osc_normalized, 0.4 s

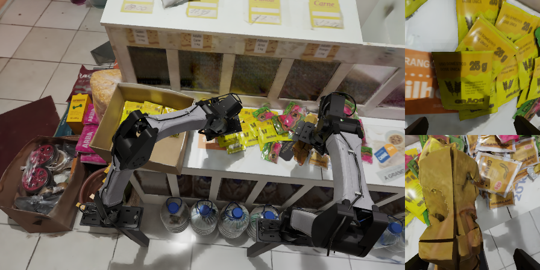R 269 -365 196, 38 -19 -91, -41 -91 2, 91. L 348 -74 93, 37 -28 -89, 19 -91 36, 92. Camera -184 -9 919, 52 2 -85, 8 -100 2

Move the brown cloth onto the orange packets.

[0.036, -0.086, -0.375, -0.004, -0.053, -0.452, -1.00, 0.000, 0.000, 0.000, 0.000, 0.000, 0.000, -1.00]
